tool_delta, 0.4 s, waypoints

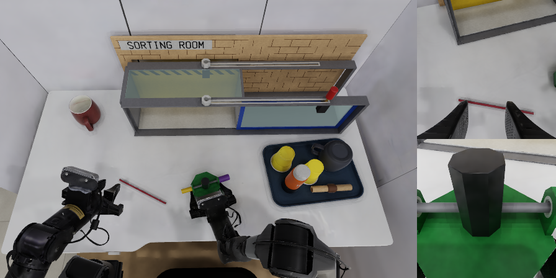R -3 842 238, -32 40 86, 94 1 34, 86. L -247 658 193, 21 70 68, 96 0 -29, 33. Camera 868, 1 89 45, 100 -1 0

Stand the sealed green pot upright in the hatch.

R521502499499501499490 L500500500500500500501
